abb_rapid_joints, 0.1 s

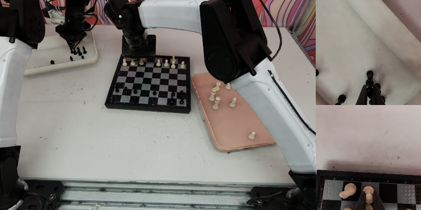R joints 46 147 130 -47 25 39, 466 65 45, 57 -2 -82, -1 -100 2, 10. L joints -6 145 130 -67 -23 -69, 523 321 41, 15 38 -91, 91 -41 -2, 7. Camera -141 -8 483, 66 2 -75, 3 -100 0
T_ROB_R: MoveAbsJ [45.7,147.2,129.8,-46.9,24.5,39.2], vmax, fine, tool0;
T_ROB_R: g_MoveTo 9.9;
T_ROB_L: MoveAbsJ [-5.6,144.9,130.0,-67.3,-22.8,-69.4], vmax, fine, tool0;
T_ROB_L: g_MoveTo 6.8;

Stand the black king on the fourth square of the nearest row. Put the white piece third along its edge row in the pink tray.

T_ROB_R: MoveAbsJ [45.8,146.9,130.4,-47.9,24.5,39.3], vmax, fine, tool0;
T_ROB_R: g_MoveTo 5.5;
T_ROB_L: g_MoveTo 0.0;
